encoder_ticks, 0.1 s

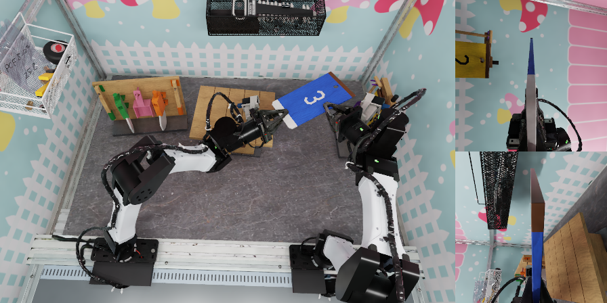R joints -16 59 47 -1 -45 67, 350 -277 314, 86 49 -18, -3 -29 -96, 4. L joints -49 118 70 63 14 -103, 348 -163 279, 42 -87 25, 3 29 96, 4. Camera -139 -19 922, 48 2 -87, 4 -100 0
1866,2723,2583,2042,1537,2815,4,1486,3385,2843,2763,2211,880,4

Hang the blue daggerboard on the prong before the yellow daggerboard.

1866,2723,2584,2040,1537,2814,0,1485,3385,2843,2764,2211,880,0
